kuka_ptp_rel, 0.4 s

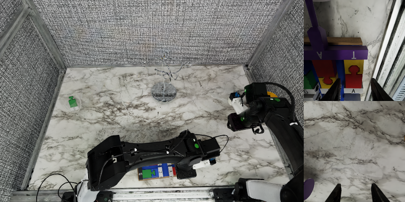R joints -2 74 61 -63 -4 -12, 259 -306 142, 24 5 -97, 17 -99 -1, 45. L joints -75 116 93 -65 0 8, 100 -75 77, 1 -3 -100, -99 -11 0, 45. Camera -92 49 844, 57 -1 -82, -2 -100 0

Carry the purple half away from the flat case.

R: GRIP(46.2)
L: PTP_REL {A1 0.20, A2 -0.15, A3 -2.76, A4 2.77, A5 -0.07, A6 -0.17}
L: GRIP(46.1)
